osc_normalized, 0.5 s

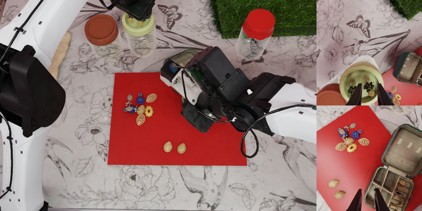R 263 -26 92, 33 39 -86, 81 -59 4, 21. L 467 79 162, 26 -21 -94, -61 -79 1, 24. Camera -1 4 720, 39 6 -92, 2 -100 -6

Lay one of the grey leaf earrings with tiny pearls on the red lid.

[0.119, 0.597, -0.124, -0.222, 0.122, 0.595, 0.56, -0.021, 0.006, 0.229, -0.052, -0.108, -0.005, 0.51]
